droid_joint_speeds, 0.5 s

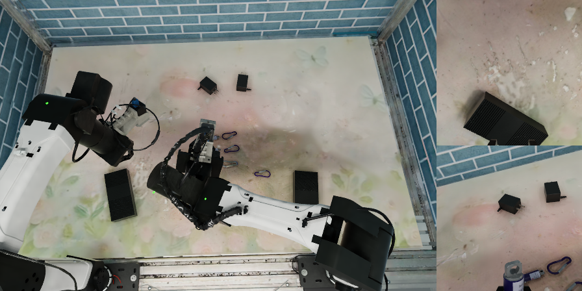R joints 65 108 73 -17 60 57, 316 28 159, 91 -8 -40, -16 -97 -16, 12. L joints -12 91 81 -75 9 26, 287 215 161, 5 -17 -98, -63 -77 10, 21. Camera 52 -13 828, 35 0 -94, -3 -100 -2

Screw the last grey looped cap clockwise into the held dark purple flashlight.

[-0.36, 0.35, 0.79, -0.72, -0.73, 0.70, 1.00, 0.06, -0.01, -0.04, 0.04, -0.03, 0.02, 0.78]
